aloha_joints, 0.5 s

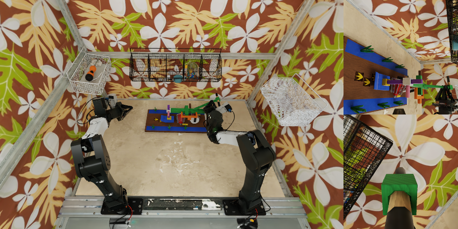R joints 21 111 59 56 32 54, 528 -188 212, 98 -18 5, -6 -57 -82, 12. L joints 17 102 74 -8 55 -42, 480 307 209, 68 -64 -34, 3 -44 90, 0. Camera -109 64 874, 63 0 -78, 0 -100 1
[0.301, 1.774, 1.293, -0.138, 0.959, -0.731, 0.00, 0.373, 1.936, 1.034, 0.978, 0.557, 0.939, 0.13]

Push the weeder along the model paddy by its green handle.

[0.301, 1.774, 1.293, -0.138, 0.959, -0.731, 0.00, 0.307, 1.923, 0.992, 1.013, 0.486, 0.945, 0.00]
